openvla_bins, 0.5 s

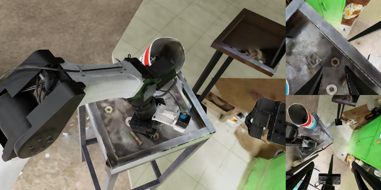R 247 61 478, -6 7 100, 95 30 4, 95. L 33 99 733, 25 63 73, -38 76 -53, 53. Camera 694, 18 -53 -83

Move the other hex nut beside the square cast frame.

128 128 128 128 128 128 255 124 134 138 129 128 128 145
